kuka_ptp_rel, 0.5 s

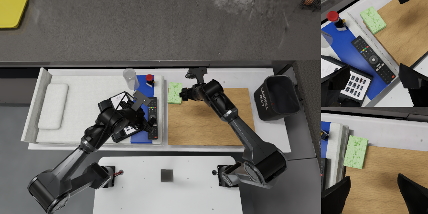R joints 31 87 -80 -10 65 28, 329 -133 208, 37 6 -93, 11 -99 -2, 83. L joints -41 72 -68 -2 60 -1, 233 79 233, 38 -34 -86, -65 -76 1, 85. Camera 13 -9 933, 34 3 -94, -1 -100 -4

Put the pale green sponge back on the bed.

R: PTP_REL {A1 -9.32, A2 -17.28, A3 12.12, A4 6.77, A5 -5.02, A6 -19.17}
R: GRIP(84.2)
L: PTP_REL {A1 -3.90, A2 25.43, A3 -23.07, A4 9.47, A5 3.07, A6 -24.30}
L: GRIP(85.6)
